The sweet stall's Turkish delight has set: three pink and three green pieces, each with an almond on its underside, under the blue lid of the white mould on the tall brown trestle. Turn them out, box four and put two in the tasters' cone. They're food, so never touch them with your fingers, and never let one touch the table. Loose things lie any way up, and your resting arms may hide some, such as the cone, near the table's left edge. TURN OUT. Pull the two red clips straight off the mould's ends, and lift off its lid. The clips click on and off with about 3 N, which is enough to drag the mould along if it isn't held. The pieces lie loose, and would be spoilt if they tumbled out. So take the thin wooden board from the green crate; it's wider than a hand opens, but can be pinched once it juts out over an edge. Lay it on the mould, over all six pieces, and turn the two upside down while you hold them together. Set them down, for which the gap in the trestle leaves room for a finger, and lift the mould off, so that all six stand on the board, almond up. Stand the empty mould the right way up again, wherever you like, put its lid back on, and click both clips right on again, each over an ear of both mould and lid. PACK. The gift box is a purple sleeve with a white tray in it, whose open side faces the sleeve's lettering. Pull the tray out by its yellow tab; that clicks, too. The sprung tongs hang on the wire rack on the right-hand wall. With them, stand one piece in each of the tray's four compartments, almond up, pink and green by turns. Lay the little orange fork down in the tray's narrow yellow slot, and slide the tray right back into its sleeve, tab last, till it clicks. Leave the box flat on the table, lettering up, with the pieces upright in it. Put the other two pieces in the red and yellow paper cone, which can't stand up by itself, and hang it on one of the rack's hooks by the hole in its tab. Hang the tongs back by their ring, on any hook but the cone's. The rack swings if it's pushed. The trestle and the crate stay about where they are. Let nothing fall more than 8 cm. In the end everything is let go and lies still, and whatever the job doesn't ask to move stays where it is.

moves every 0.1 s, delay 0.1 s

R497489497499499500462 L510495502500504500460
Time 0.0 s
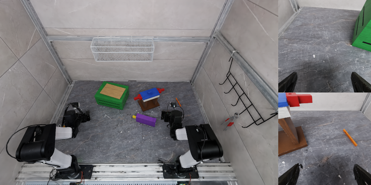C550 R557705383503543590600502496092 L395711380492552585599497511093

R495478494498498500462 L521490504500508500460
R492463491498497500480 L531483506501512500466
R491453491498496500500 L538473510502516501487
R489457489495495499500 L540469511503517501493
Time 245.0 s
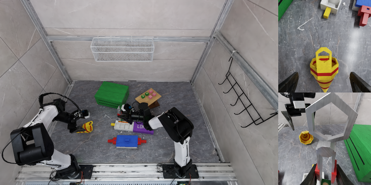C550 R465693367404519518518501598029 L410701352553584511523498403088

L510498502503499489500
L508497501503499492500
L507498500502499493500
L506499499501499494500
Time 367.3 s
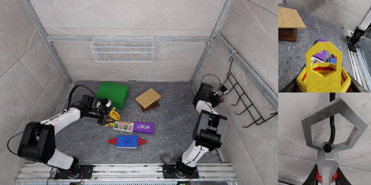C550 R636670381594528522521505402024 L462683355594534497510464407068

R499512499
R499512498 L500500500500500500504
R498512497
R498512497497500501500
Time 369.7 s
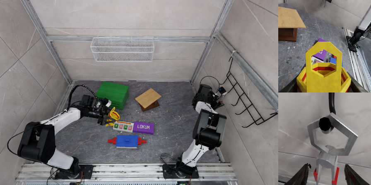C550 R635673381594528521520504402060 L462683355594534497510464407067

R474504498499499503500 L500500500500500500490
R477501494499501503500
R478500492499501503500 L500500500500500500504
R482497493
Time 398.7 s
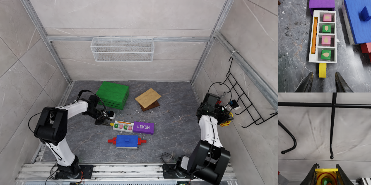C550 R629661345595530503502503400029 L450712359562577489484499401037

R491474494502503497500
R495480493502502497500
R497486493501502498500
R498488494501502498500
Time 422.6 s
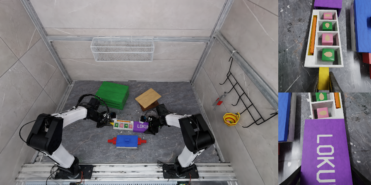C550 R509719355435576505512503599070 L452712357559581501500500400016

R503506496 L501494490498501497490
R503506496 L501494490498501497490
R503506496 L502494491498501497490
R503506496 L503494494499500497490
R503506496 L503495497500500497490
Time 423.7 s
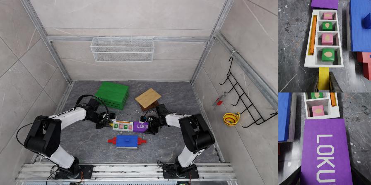C550 R509719355435576505512503599070 L451711354559581500501499400016

R503506496 L503498499
R503506496 L503498499
R503506496 L503498499
R503506497 L503498499
R503506497 L503498499
R503506496 L502498499
R503506496 L502498499
R503506497 L502498500
R503506497 L502498500
R503506497 L502498500
R503506497 L502501500499501496490
R503506497 L502504501499501494490
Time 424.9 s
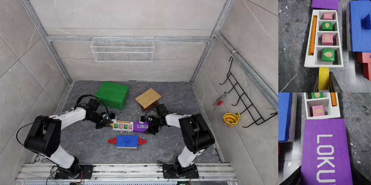C550 R509719355435576505511503599070 L451711354560580500501499400016

R503506497499501498490 L503507502499501492490
R504506498499502497490 L505509503500501491490
R505506498499502497490 L506510504500501490490
R505506498499502497490 L507510504501502490490
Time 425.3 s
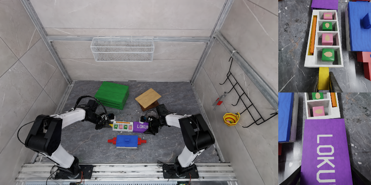C550 R508718354434575505511503599070 L451713354564577499500498400016

R504506498499502497490 L509508506501503491490
R504506498499502496490 L510507507501503493490
R505507498499502496490 L508505507500503494490
R505507498498502496490 L508504507500504495490
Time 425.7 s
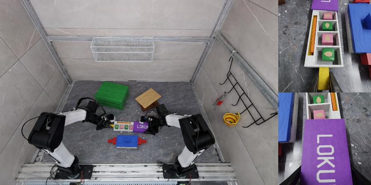C550 R508718354434575505511503599070 L452715355569572498498499400016

R505507498499502496490 L507504508500504495490
R505507498498502496490 L507504508500504495490
R505507498498502496490 L507503506500503496490
R505507498498502496490 L506502505500503497490
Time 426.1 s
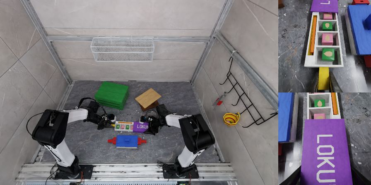C550 R508718354434575505511503599070 L454717356572569496495499400016

R505507498499502496490 L506502505500502498490
R505506499499502496490 L506502506500502498490
R505507498498502496490 L507502506500502498490
R505507498498502496490 L507502506500502498490
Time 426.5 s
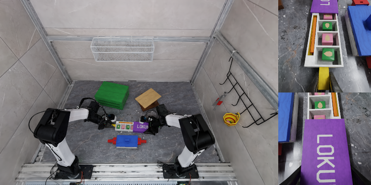C550 R508718354434575505511503599070 L455718356573568494493499400016

R505507498498502496490 L506501506
R505507498498502496490 L504501505
R505507498498502496490 L504500505
R505507498498502496490 L503500505
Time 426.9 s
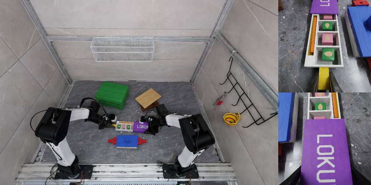C550 R508718354434575505511503599070 L456718357574567494492499400016

R505507498499502496490 L503500505
R505507498499502496490 L503500504
R505507498498502496490 L501500504
R505507498498502496490 L500500503
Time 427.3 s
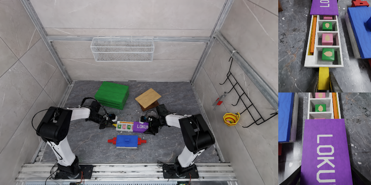C550 R508718354434575505511503599070 L457718357574566493491499400016

R505507498498502496490 L499500503
R505507498498502496490 L499500503
R505507498498501496490 L499499503
R505507498499501496490 L499500502
R505506498499501496490 L499500502
R505506498499501496490 L499500502
R504506498499501496490 L499500502
R504506498499501496490 L499500502
R505506498499501496490 L499500502
R504506498499501496490
R505506498499501496490 L500500501500500500515
R505506498499501496490 L500500501500500500516
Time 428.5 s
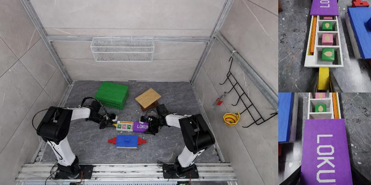C550 R508718354434575505511503599070 L457718357575566492491499400016

R504506498499501496490 L499501501500500501513
R504506498499501497490 L493510497499499506500
R504506498499501497490 L491514495498499508500
R504506498499500497490 L492514495498499508500
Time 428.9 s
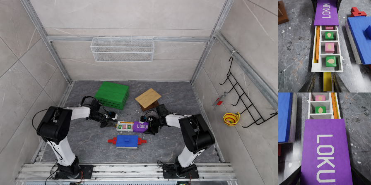C550 R508719354434575506512503599070 L459715359579561493490501401030

R504506498499500497490 L492514495498499508500
R504506498499500497490 L492512495498499507500
R504506497499500497490 L491513496499500512500
R504506497499500497490 L491513498500500517500
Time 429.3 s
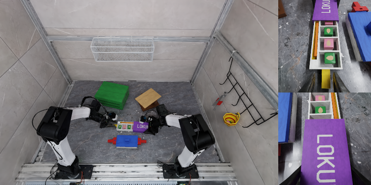C550 R508719354434575506512503599070 L458717358576565493491500400030

R504506497499500497490 L503509499500501512500
R504506497499500497490 L515502501501501505500
R504506498499500497490 L524497504502500498500
R504506498499500497490 L528495507502499494500
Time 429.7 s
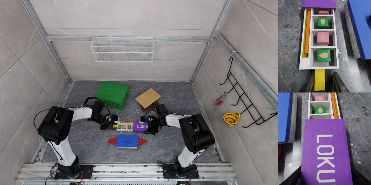C550 R508719354434575506512503599070 L458721355568573490489496401030

R504506498499500497490 L531495508502499492500
R504506497499500497490 L534495504501500491500
R504506497499500497490 L541494502501501488500
R504505497 L543492500501501487500
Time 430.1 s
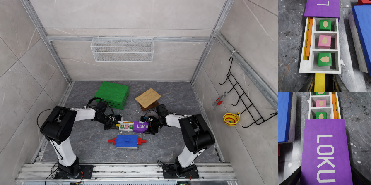C550 R508719354435576506513503599070 L465721356569572491490497401030

R504505497 L540492502501500486500
R504505497 L539491502500500486500
R504505497 L538491503500500487500
R504505497 L535490503501500487500
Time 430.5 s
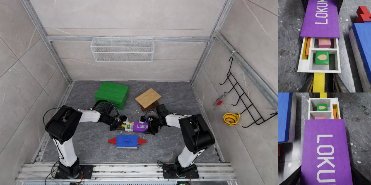C550 R508719354435576506513503599070 L475721355574566491490497401030

R504505497 L526490504501500489500
R504505497 L523491503501500490500
R504505497 L521491503501500491500
R504505497 L519492502501501492500
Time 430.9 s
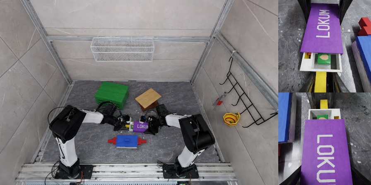C550 R508719354435576506513503599070 L482721355578562491491497400030

R504505497 L517492501501502492500
R504505497 L516492501502502492500
R504505497 L516492501502502492500
R504505497 L517491501502502492500
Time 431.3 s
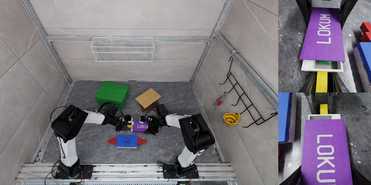C550 R508719354435576506513503599070 L485721355580560492492497400030

R503505497 L517492500502502493500
R504505497 L516492500502502493500
R504505497 L516491500503502493500
R504505497 L516491501503503493500
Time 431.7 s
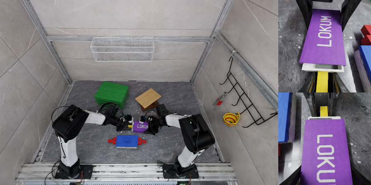C550 R508719354435576506513503599070 L486721355580559492493496400030

R504505497 L516491501504504493500
R503505497 L516490500504504493500
R503505497 L513491501504503494500
R504505497 L511491502503502494500
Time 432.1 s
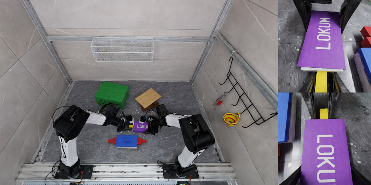C550 R508719354435576506513503599070 L487721355581558491492496400030

R504505497 L508492503503502495500
R503505497 L507492503502502495500
R503505497 L507492503503502496500
R504505497 L506492503503501496500
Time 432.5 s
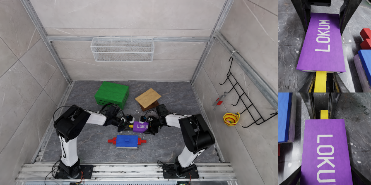C550 R508719354435576506513503599070 L488721355582556491491496400030

R504505497 L506492503503501497500
R503505497 L506492503503501497500
R503505497 L506492503503501497500
R504505497 L507492503503501497500
R504505497 L506492503503501497500
R504505497 L506492503503501497500
R504505497 L506492503503501497500
R503505497 L497494503502500498500
R503505497 L488495503501500500500
R504505497499500498523 L486483503
R504505497499500498523 L484471502
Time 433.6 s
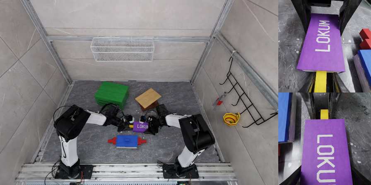C550 R509719354435576506513503599073 L488721355583555490491496400030

R502503498499500498516 L483458501
L484450501
L485465499498499503500
R500487499 L486486495496499505500
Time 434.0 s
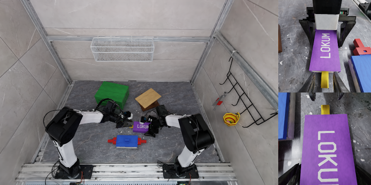C550 R509720354436577505513504599091 L487708357585552492490501401030

R501478499 L485503493494498506500
R501470499 L486507494495498506500
R499471502 L487505496496498505500
R495466507504499503500 L487504496497498505500
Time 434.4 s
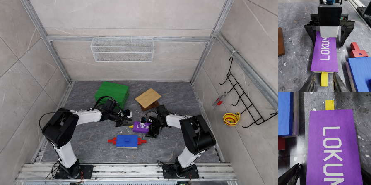C550 R511720351440580502514508599091 L486705356584553491490499401030

R493465510505499505500 L489503497497498504500
R492463511506499505500 L491502497498499504500
R491463512506499506500 L494503497499499503500
R491464511506499506500 L496504498
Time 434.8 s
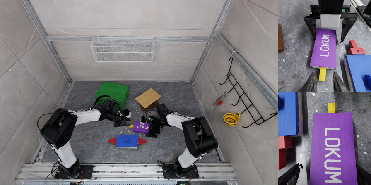C550 R512716350441581501514509599091 L484705355583554490491496401030

R491466511506499506500 L498504500
R492466511506499506500 L499503501
R491465511507499506500
R491467512507499506500
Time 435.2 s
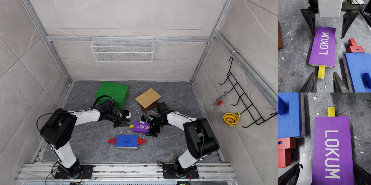C550 R512714350441581500514510599091 L483706355582556490491496400030

R491470511507499507500
R491473512507499507500
R492474512507499507500
R491474512507499507500
